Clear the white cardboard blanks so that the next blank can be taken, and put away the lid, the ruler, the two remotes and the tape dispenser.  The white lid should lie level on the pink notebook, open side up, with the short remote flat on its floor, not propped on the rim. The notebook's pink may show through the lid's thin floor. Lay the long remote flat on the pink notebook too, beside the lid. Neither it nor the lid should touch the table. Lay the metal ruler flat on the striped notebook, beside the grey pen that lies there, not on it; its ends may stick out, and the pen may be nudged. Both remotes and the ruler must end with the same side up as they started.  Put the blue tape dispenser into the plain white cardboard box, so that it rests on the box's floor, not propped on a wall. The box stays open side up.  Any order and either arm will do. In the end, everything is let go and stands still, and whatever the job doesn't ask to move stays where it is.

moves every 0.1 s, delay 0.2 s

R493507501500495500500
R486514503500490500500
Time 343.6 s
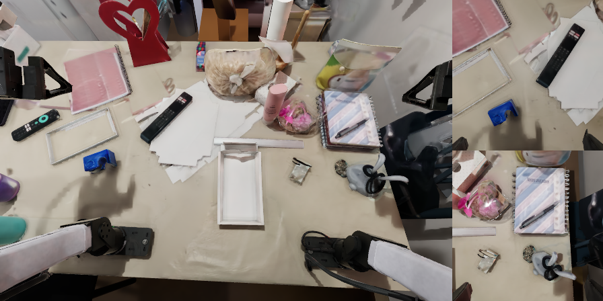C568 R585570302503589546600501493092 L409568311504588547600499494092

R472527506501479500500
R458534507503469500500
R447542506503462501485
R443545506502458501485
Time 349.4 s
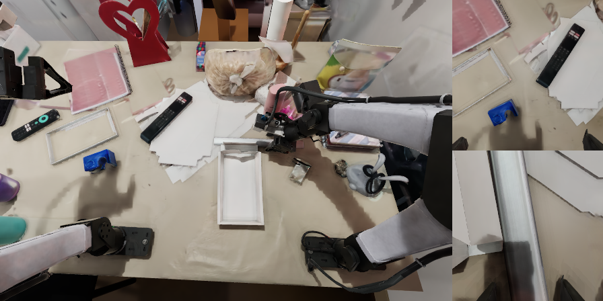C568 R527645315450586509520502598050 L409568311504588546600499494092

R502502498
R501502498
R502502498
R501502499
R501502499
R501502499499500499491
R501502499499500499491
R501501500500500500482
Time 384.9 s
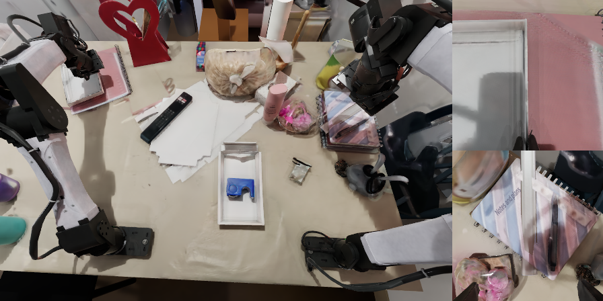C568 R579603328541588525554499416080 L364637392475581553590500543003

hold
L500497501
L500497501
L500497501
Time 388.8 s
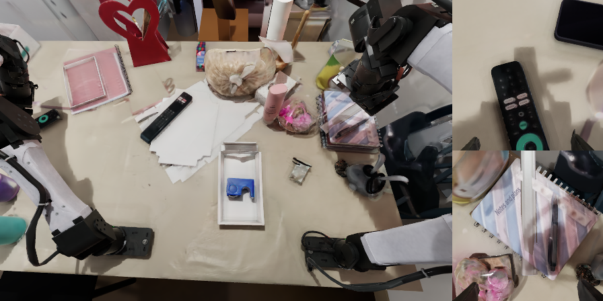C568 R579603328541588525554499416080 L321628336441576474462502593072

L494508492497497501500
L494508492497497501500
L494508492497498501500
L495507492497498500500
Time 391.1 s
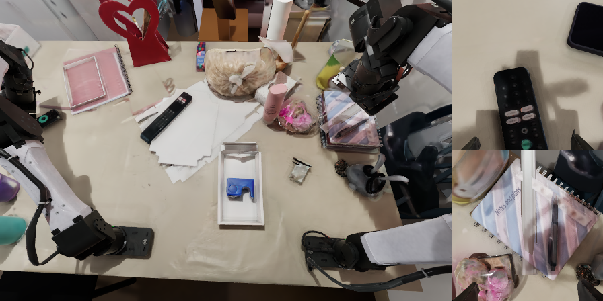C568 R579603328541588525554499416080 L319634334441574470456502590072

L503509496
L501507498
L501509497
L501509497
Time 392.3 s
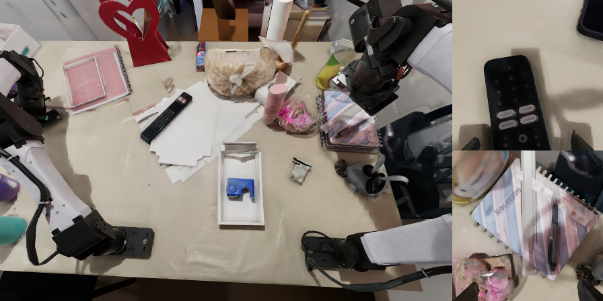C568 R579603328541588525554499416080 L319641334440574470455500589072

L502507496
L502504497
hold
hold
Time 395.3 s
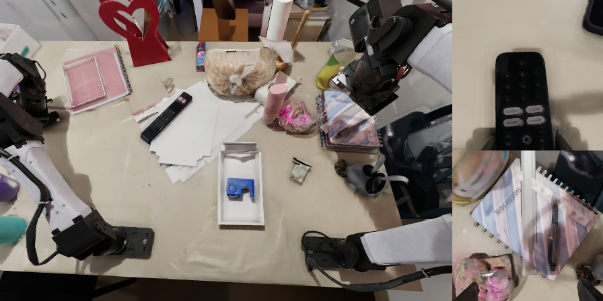C568 R579603328541588525554499416080 L319643333441574469454501589045

L502502499
L502502499
L502502500
L502502500
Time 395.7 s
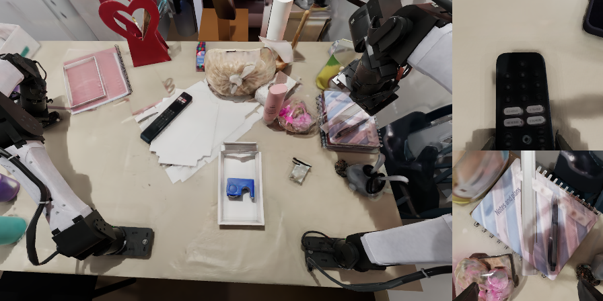C568 R579603328541588525554499416080 L319643333440573468454501589045

L502502500
L501479501
L500456502
L501444512502506500490
L497440525506511505490
L505448531504522504490
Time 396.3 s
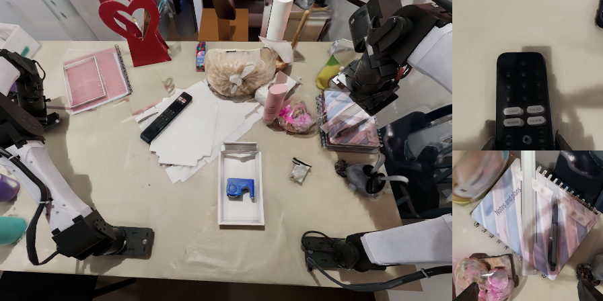C568 R579603328541588525554499416080 L321639331444575465455507589045

L512443542505531505490
L520442548504539505490
L524447546501543504490
L525460543499545503490
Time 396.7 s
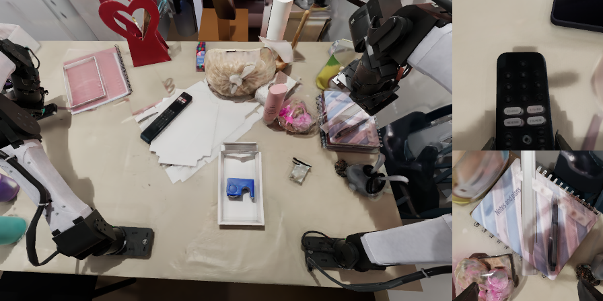C568 R579603328541588525554499416080 L323633340439577481473503596045

L526469540497546502490
L526473541497547503490
L527473545498547503490
L528474548500548504490
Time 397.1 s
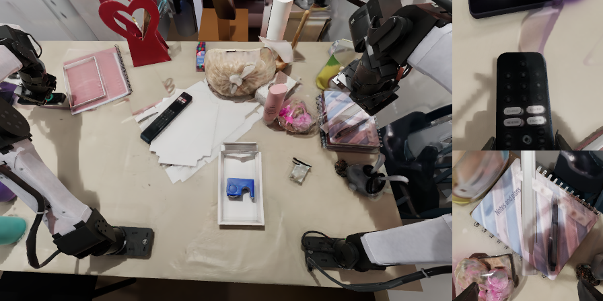C568 R579603328541588525554499416080 L331629352436577507510500600045

L528477550501548504490
L529480549502547504490
L529482549503546504490
L527485544503542504490
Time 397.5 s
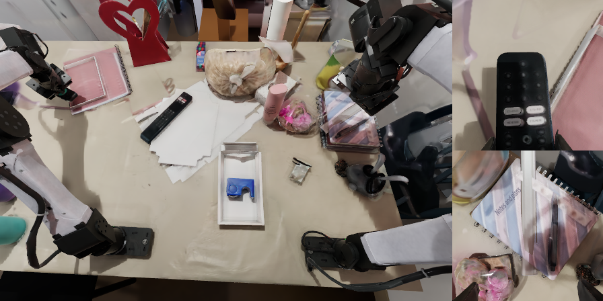C568 R579603328541588525554499416080 L340633366449578535557501582045

L526490540503538503490
L520492535503530503490
L514488533504524503490
L507480528506516504490
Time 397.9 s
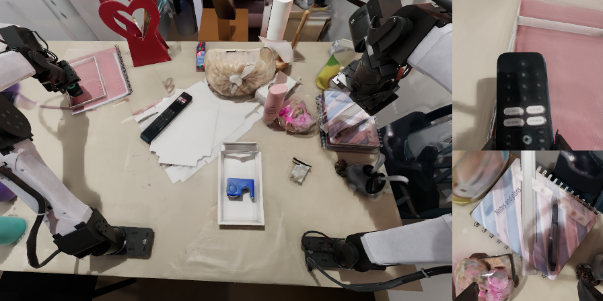C568 R579603328541588525554499416080 L347634375466579551583500555045

L503475523507510504490
L501475519506506504490
L499475518506504504490
L498475518506503504490
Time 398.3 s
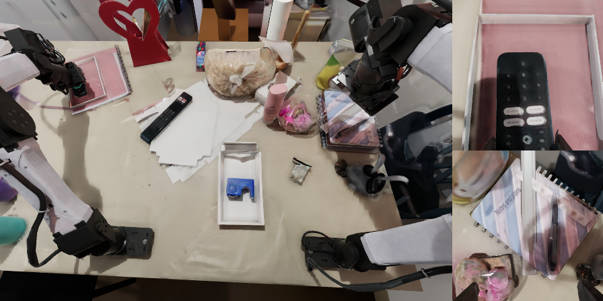C568 R579603328541588525554499416080 L350636378474580555590499543045

L499476517506503504490
L499480513505502503490
L500488508503502502490
L499492504
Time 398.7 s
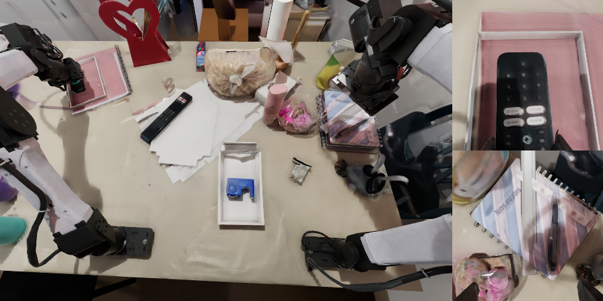C568 R579603328541588525554499416080 L350633381474577558591500541045

L498496502
L499497501
L499497501
L499497501
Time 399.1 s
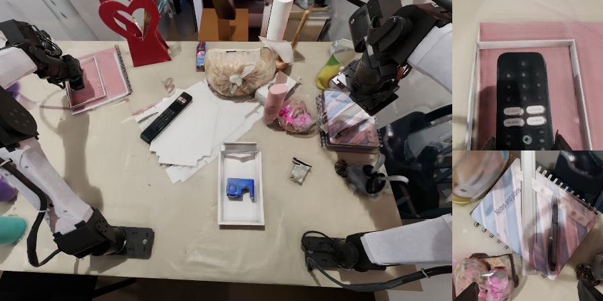C568 R579603328541588525554499416080 L350631382474576559592500540045

L499498501
L499498500
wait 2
L500507501
L501513502
L503520501499499499490
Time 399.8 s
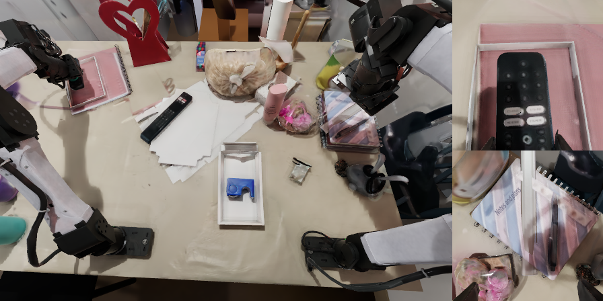C568 R579603328541588525554499416080 L350630383474576560592500540045

L504525498497499498490
L505530496496499498490
L504529495496498498490
L504528493496498498490
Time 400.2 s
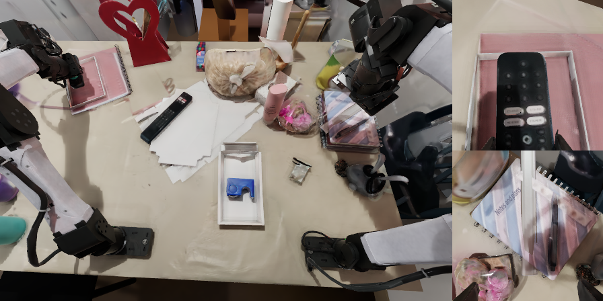C568 R579603328541588525554499416080 L350631385473573563592500539045

L504531492495498497490
L505533491494498497490
L505534491494498497490
L504529491495498497490
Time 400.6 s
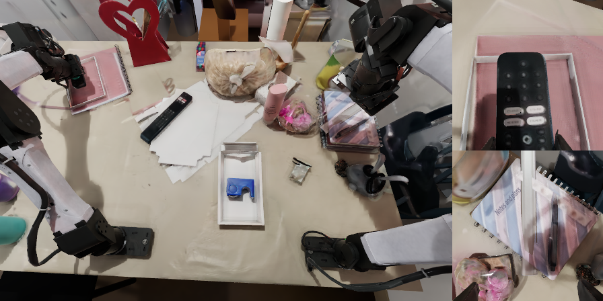C568 R579603328541588525554499416080 L350632386473572564592500539045

L504525490495498497490
L505524490495498497490
L504524490495498497490
L504524489495498497490
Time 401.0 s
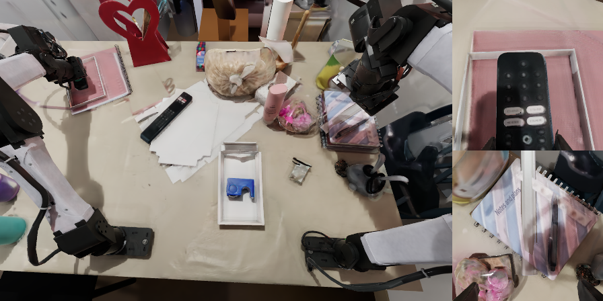C568 R579603328541588525554499416080 L350634387473573563592500539045

L504524489495498497490
L504520491496498498490
L502512495497499499490
L501504498
hold
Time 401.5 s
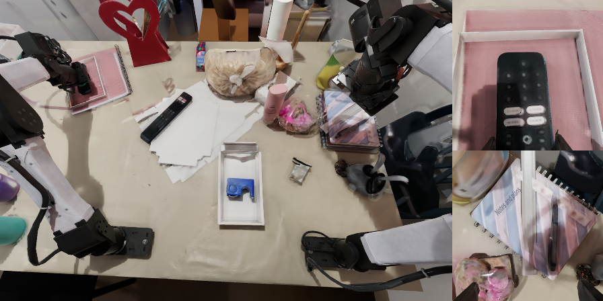C568 R579603328541588525554499416080 L351640384474575560592500540045

hold
hold
hold
L500500500500500500518
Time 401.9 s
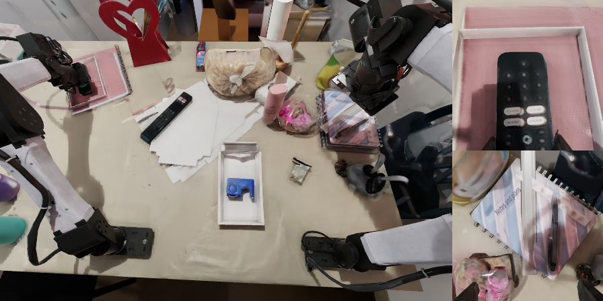C568 R579603328541588525554499416080 L351640384474576560592500540045

L500500500500500500518
L500500500500500500512
hold
hold
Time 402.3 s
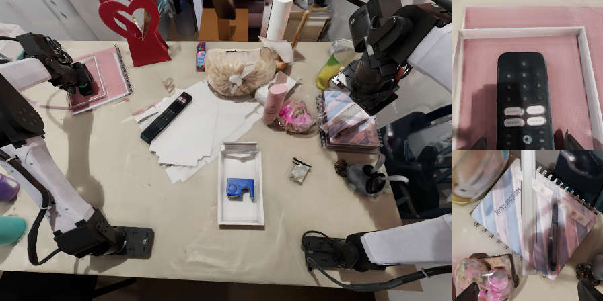C568 R579603328541588525554499416080 L351640384473576560592500540061

hold
L498476503
L496451507
L502438508503502501500
L508435508508505503500
L528450492505510502500
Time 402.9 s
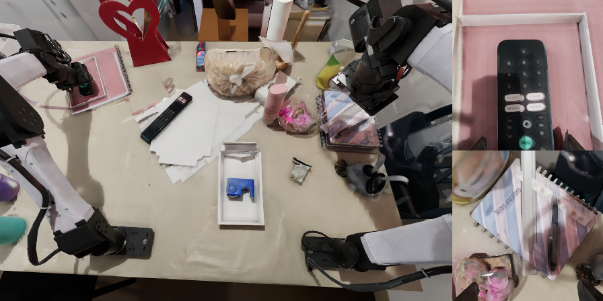C568 R579603328541588525554499416080 L352637383476580555592500540061

L543452482505515502500
L557456475505521502500
L564462472505525501500
L567471468504527501505
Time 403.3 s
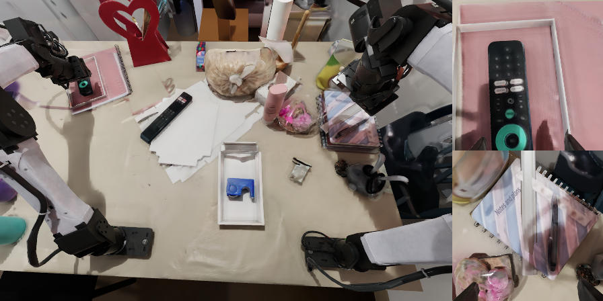C568 R579603328541588525554499416080 L360630378480580556594500534061

L568478467504528501505
L568481468503529501505
L567482469504529501500
L567483471504529501500
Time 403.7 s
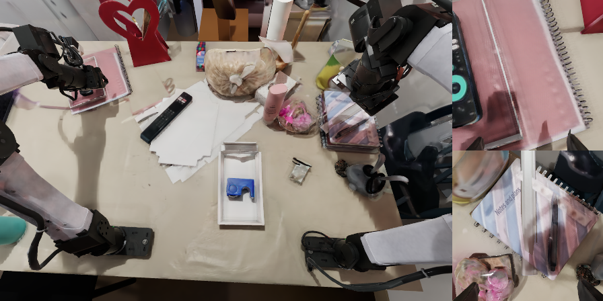C568 R579603328541588525554499416080 L381627366495581558599499510065

L566485470504529501500
L566488470505529500500
L566491469505529500500
L565493469505528500500
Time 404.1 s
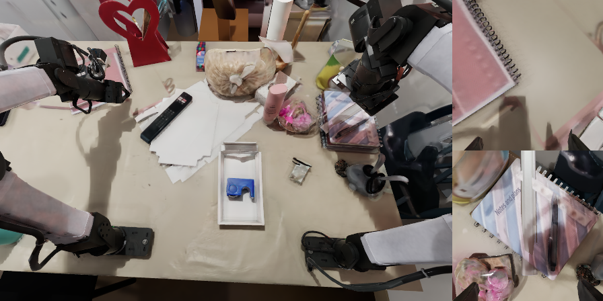C568 R579603328541588525554499416080 L403628354511583555599498483067

L564493471504528500500
L556491475505525500500
L548490479505522499500
L536488484505516499500
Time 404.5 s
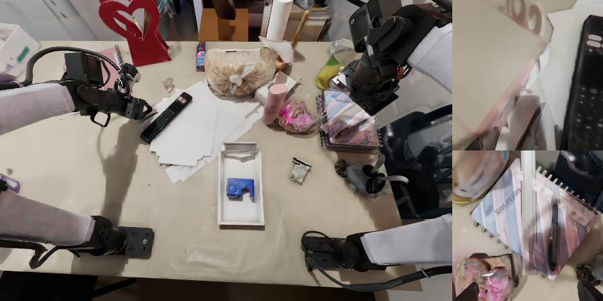C568 R579603328541588525554499416080 L423631343525584548590498457067

L528487489505513499500
L516486494505509499500
L509485497505506498500
L505486499505504498500
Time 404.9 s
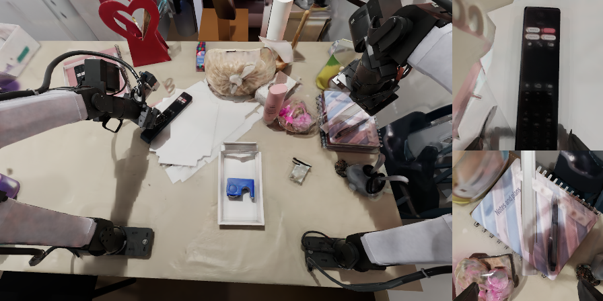C568 R579603328541588525554499416080 L434632338531584544583498445067

L504486499505504498500
L504486499505504498500
L504486499505503498500
L503488500504503498500
